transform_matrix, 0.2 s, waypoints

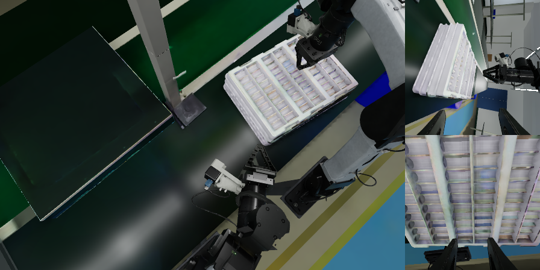R 316 -350 183, -2 1 -100, -3 -100 -1, 38. L 177 -65 202, 70 -67 -26, 18 -19 97, 64. Camera 169 97 733, 22 -14 -96, -54 -84 0
right matrix: 0.999 -0.032 -0.021 0.316 -0.032 -0.999 0.007 -0.350 -0.022 -0.006 -1.000 0.183; gripper: 0.038
left matrix: 0.694 0.183 0.696 0.177 0.719 -0.186 -0.669 -0.065 0.007 0.965 -0.261 0.202; gripper: 0.064

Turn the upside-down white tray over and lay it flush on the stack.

right matrix: 0.974 -0.206 0.096 0.308 -0.202 -0.978 -0.048 -0.364 0.104 0.028 -0.994 0.219
left matrix: 0.694 0.183 0.696 0.177 0.720 -0.186 -0.668 -0.065 0.007 0.965 -0.261 0.202
